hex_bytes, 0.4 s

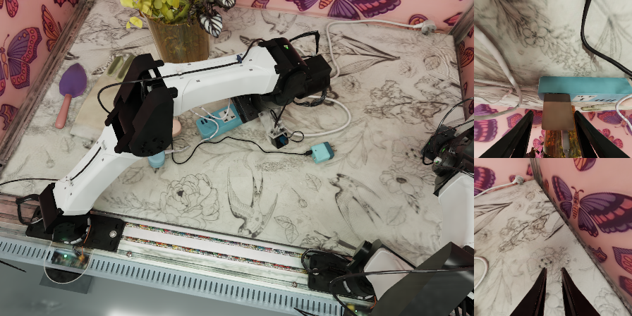R 442 580 311, 46 65 60, 79 0 -61, 24. L 32 632 450, -26 85 46, -86 1 -51, 63. Camera 700, 0 90 43, 100 0 0

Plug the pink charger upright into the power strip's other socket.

800800800800800800BC87F380F64F8797F789453E
